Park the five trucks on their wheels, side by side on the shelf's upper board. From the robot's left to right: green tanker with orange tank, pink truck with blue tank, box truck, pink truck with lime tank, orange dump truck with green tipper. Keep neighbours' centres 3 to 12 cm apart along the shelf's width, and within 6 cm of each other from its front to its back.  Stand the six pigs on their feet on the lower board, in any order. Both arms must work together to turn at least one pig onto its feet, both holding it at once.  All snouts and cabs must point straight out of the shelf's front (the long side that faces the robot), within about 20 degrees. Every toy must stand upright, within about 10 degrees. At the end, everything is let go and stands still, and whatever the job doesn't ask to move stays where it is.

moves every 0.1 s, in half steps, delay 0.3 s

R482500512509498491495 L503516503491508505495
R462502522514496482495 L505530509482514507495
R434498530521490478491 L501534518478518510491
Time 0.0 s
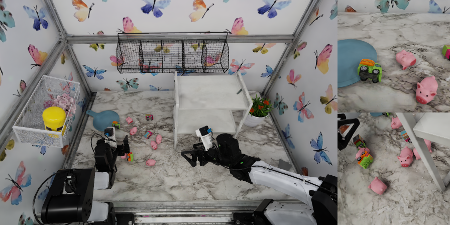C550 R520677349423544546563546562089 L437689374501530596600499499088

R416486532525486478491 L495528526478518510491
R422480529525486483491 L494524524483518510491
R420486522523486484491 L493522521483518508491
R420496517521486483491 L491522520483518508491
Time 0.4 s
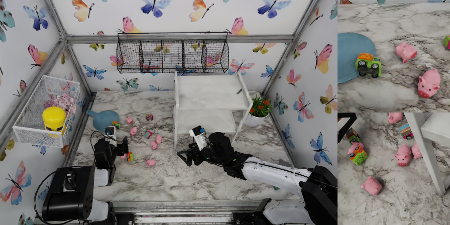C550 R514680351425549545565539565079 L436692376503536593600502496080

R411500513521484483491 L488520521484518506494
R411506509519484482491 L486516522484518506500
R412506507519486482491 L484518521483520503500
R417508505518486484491 L483518519483520503500
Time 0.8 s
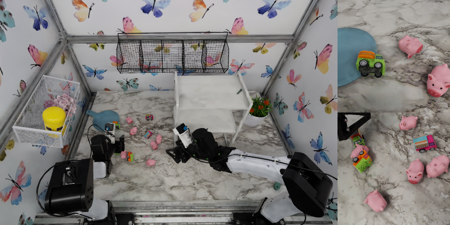C550 R501680354426551543561527574066 L433695380507543590599505490068

R416508506516488488491 L474510524488516503500
R415510510514488489493 L466502527492510503500
R416508513513490490500 L461496529495508502500
R415506515512490492500 L476496520497506501500
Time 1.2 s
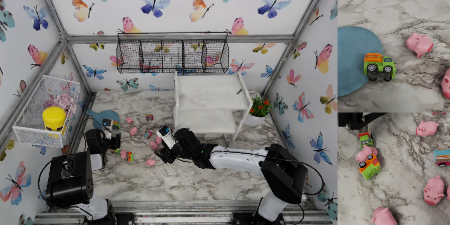C550 R487683354426554540557517581052 L429696384511549586599506485067

R414506516510492493500 L492500508497508501500
R416508517510492493500 L507504499498508499500
R415514515510494493500 L507504499498506499500
R418522512510494493500 L504502500
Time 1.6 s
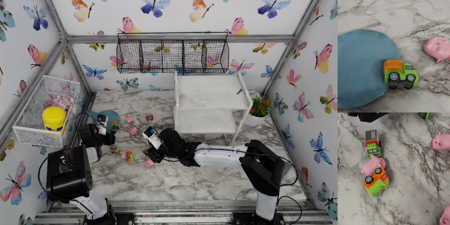C550 R472685356427556539552509585047 L422695388510551585598507484067

R422524509508494492500 L504502500
R445518506505494494500
R456514505504496495500
R462512503506496496500
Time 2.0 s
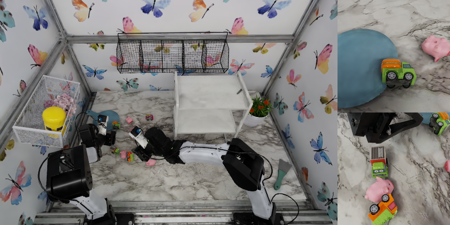C550 R460688359427556539550505586047 L423695388512551585598507482067

R458512501505496498500
R460516497505496498500 L498498504
R467516496503496497500
R471510500
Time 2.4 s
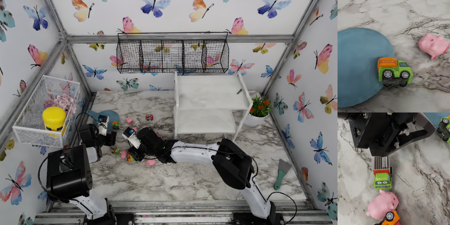C550 R453691360427556539548503587047 L423696388513552585598507481067

R473506501
R473504501505498498500
R474508499
R476510496
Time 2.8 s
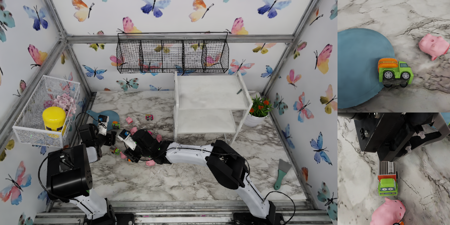C550 R449693360427557538548502588047 L423696388513552585598507481067

R482508496
R488506497
R490502498
R489500500
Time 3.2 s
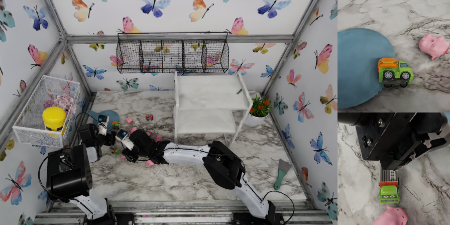C550 R447694360427556539547500588047 L423696388513552585598507481067

R489500500
R490500498
R495502498
R497504497
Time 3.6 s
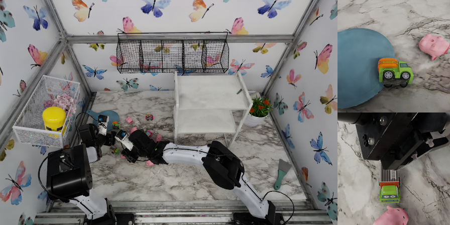C550 R446694360427556539547500588047 L423696388513552585598507481067

hold
hold
hold
hold
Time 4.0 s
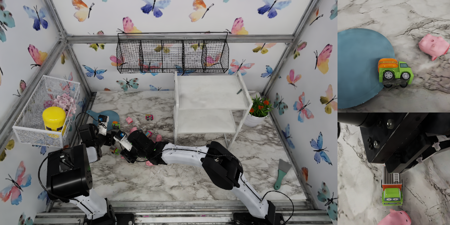C550 R445694360427556539547499589047 L423696388513552585598507481067

R512488503 L495504517504498502500
R524478506 L492510534509494504500
R542462510500502500500 L498532545506494505500
R557444510500504500500 L504548545503496503500
R570416514501506503500 L510546546501498503500
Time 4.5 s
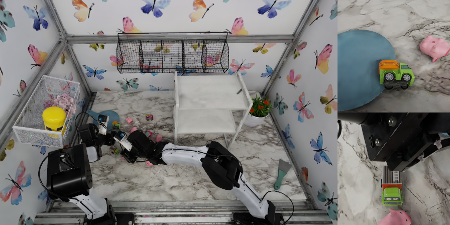C550 R446694360427557539547499589047 L423696389513551585598507481067

R574392520503508508500 L511538544500498500500
R576392516502508510500 L510524542
R578408511503506508500 L509518539
R580426503500506504500 L507518534
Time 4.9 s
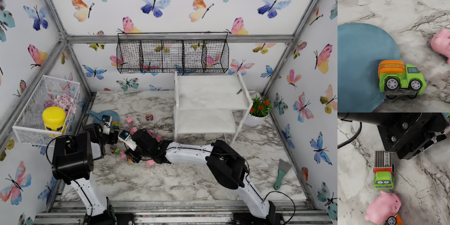C550 R454690361430559540549499587047 L423707397511553584598508482067

R581436499499506502500 L507518529
R583438495498506504500 L508514521
R586436494500506504500 L508512517
R588438493500506504500 L507508510
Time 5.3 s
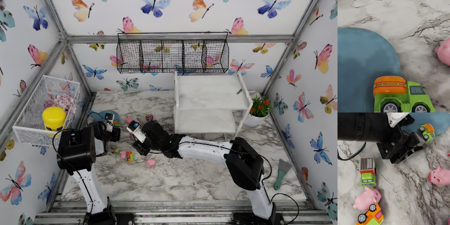C550 R464679363431557544552498585047 L424710403510552585598509483067

R587440491500506504500 L505506504
R589446487500504504500 L504506500
R591452483500504504500 L505504498
R591458482500504504500 L505506498498500499495
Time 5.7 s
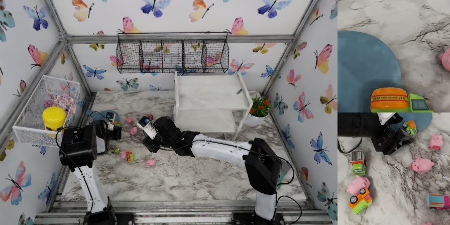C550 R476672363432556547556498583047 L424711405510551585598509483067

R590460479500506504500 L505506498498500499495
R589464476500506504500 L505506498498500499491
R591470473500506504500 L503504497498500499491
R592476471500506504500 L501504498498500499491
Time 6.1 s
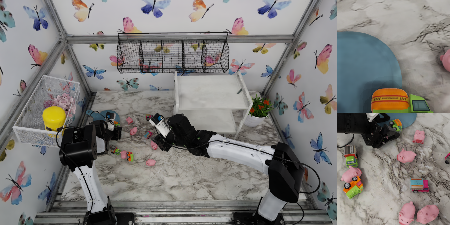C550 R487666362433555550559499581047 L424711405510551585598509483063

R592482471501506503500 L501502498498500499491
R591486468501506503500 L501502498498500499491
R590490466 L501502498498500499491
R589498463498506504500 L501502498498500499491
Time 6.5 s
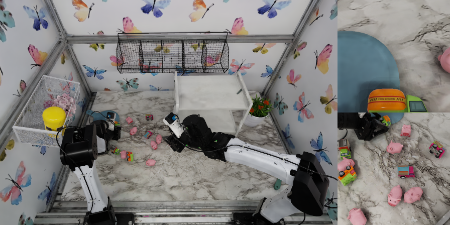C550 R500662359435554553562499578047 L425711405510551585598509483051

R588502460498506504500 L499502497498500499491
R587512458497506501500 L511482494498504495495
R587518458497506501500 L522462490497506488495
R578520462496506500500 L534436487502510481495
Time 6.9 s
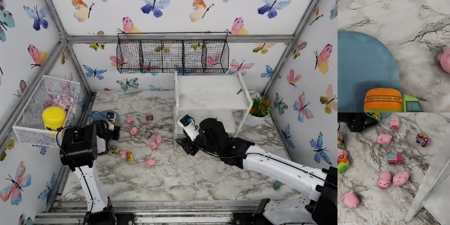C550 R513660355437553556566498576047 L425711405510551585598508483045

R568520465496506500500 L546410485509512480506
R560518468496504500500 L552398486516514479500
R544518476 L541428486512512483500
R543512477496504498500 L545438478510514483500
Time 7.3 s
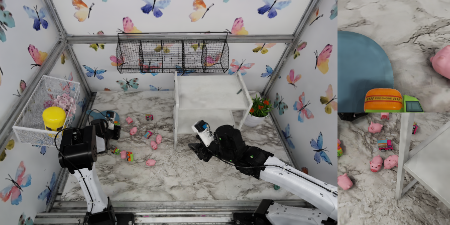C550 R525661350439553559569499572047 L427707404513552585598504482045

R544508476496504498500 L549440469509516480500
R553506473497506501500 L560424463512518477500
R547508477497506501500 L552424471515516481500
R544502480501506503500 L553424469515518481500
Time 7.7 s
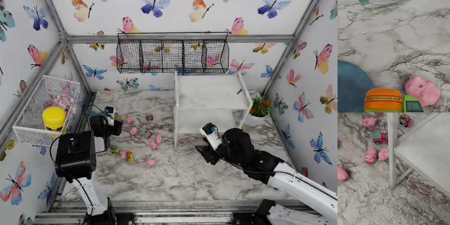C550 R532662347441553560571499570047 L432696403521545587598497478045

R541496481503506503500 L555430461513520480500
R549490484504508506500 L562424453515522476500
R540492485504506506500 L549434463514520482500
R524504486 L551434459514520482500
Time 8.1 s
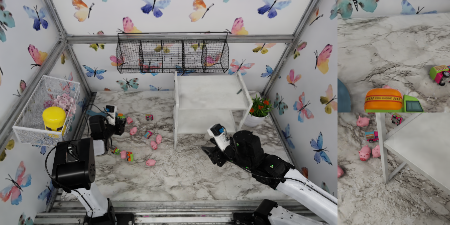C550 R538659346443552564574499567047 L439687399530538588595490472045

R508516486 L552434453515522481500
R505520489 L561428442516524479500
R504516491 L551434455516520483500
R504516491 L550436452514522482500
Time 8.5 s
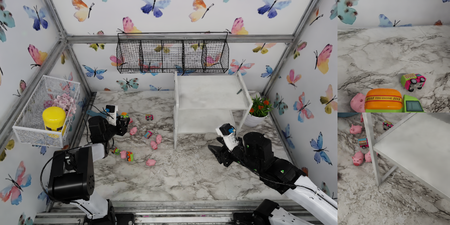C550 R543656345444548568577498564047 L446679394540531587592482464045

R503510493 L550440446513524482500
R504502495 L556438433513526480500
L546444446514522484500
L546446442513524486500
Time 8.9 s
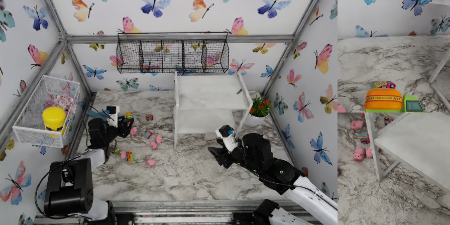C550 R543658344444550567576499565047 L453671388549523584586476456045

L544448434513524486500
L553448421512528483500
L553446414514530484500
L552450414514532484500
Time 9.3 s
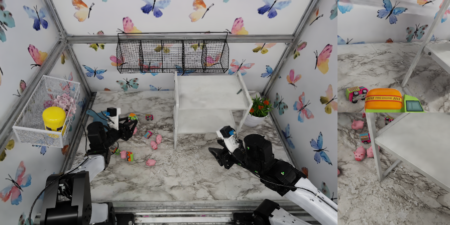C550 R544658344444549566576500565047 L459665380558515580580471447045

L550456413511532485500
L548462407509532484500
L547464405508534486500
L542470409508532488500
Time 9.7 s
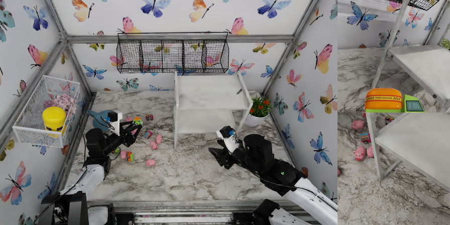C550 R544658344443549566576500565047 L467658369569506572570467436045

L533478431507526490500
L525488439505522494500
L520494445504518495500
L519492447506518496500
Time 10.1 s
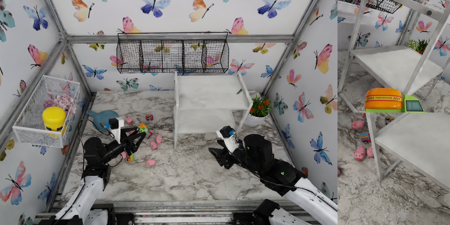C550 R544658344443549566576500565047 L473652356578498562558465426045

L517492451506516496500
L515498461503514497500
L512498464503512497500
L510496467505512498500
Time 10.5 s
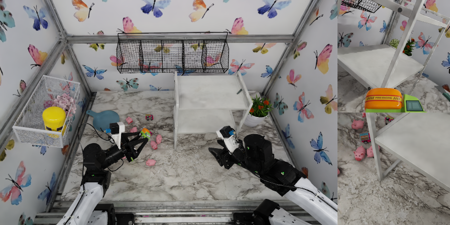C550 R544658344444549566576500565047 L476651349583495555550464421045

L509496469505510498500
L511496470505510498500
L510496472504510500500
L506498476504508500500
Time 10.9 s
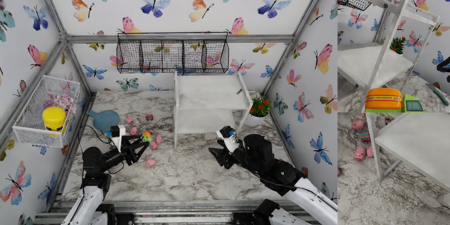C550 R544658344444549566576500565047 L477651346585493552546463419045

L503500484504504500500
L503502488
L503502488
L502500490
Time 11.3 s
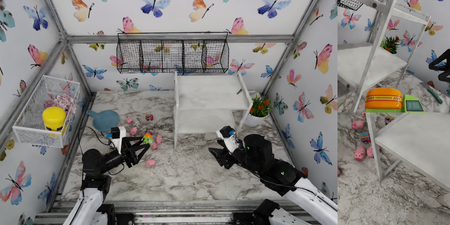C550 R544658344444549566576500565047 L478650343587492549543463418045

L500500489
L501500494
L500500496
hold
